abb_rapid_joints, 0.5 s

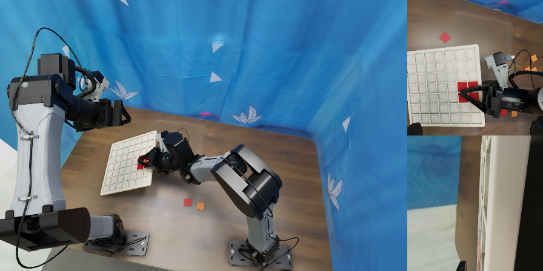R joints 49 110 52 30 -30 67, 254 190 86, 12 90 -41, 9 -42 -90, 18. L joints 14 78 98 -88 22 5, 267 232 303, 42 -28 -86, 2 -95 31, 91. Camera -104 -40 836, 55 2 -84, 8 -100 2
T_ROB_R: MoveAbsJ [48.8,110.4,51.7,30.1,-30.4,66.6], vmax, fine, tool0;
T_ROB_R: g_MoveTo 17.6;
T_ROB_L: MoveAbsJ [13.8,78.1,97.6,-88.1,21.6,4.6], vmax, fine, tool0;
T_ROB_L: g_MoveTo 91.2;

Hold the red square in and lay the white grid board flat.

T_ROB_R: MoveAbsJ [47.4,115.8,46.9,37.1,-35.4,65.5], vmax, fine, tool0;
T_ROB_R: g_MoveTo 64.2;
T_ROB_L: g_MoveTo 91.7;
